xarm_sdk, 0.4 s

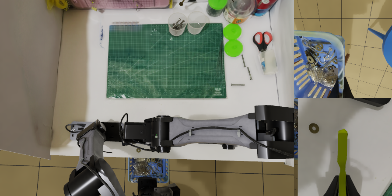R -2 14 44, 1 10 -99, 97 24 4, 13. L -181 41 -69, 31 0 -95, -95 0 -31, 3. Camera -13 -8 844, 16 7 -98, 2 -100 -6
right.set_servo_cartesian([-2.2, 13.9, 44.5, 177.9, -5.6, 104.3])
right.set_gripper_position(119)
left.set_servo_cartesian([-180.6, 41.2, -68.6, -162.1, 0.0, -89.8])
left.set_gripper_position(32)

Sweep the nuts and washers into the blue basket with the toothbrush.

right.set_servo_cartesian([-15.2, 22.4, 36.8, 176.3, -4.0, 102.9])
right.set_gripper_position(0)
left.set_gripper_position(0)
